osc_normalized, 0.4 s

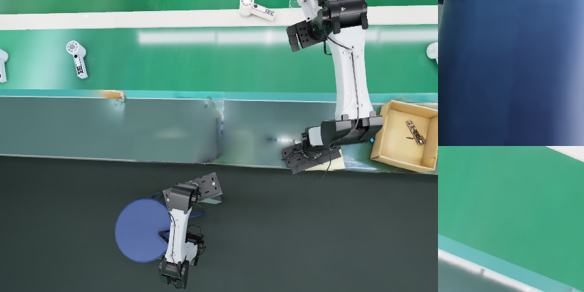R 277 -278 297, 44 0 -90, 0 -100 0, 95. L -96 481 -327, 51 85 -15, 6 14 99, 53. Camera -136 37 1037, 25 4 -97, -32 -94 -12

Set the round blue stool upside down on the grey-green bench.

[0.000, 0.000, 0.000, 0.000, 0.000, 0.000, -1.00, -0.008, 0.008, 0.005, 0.005, 0.009, -0.003, 1.00]
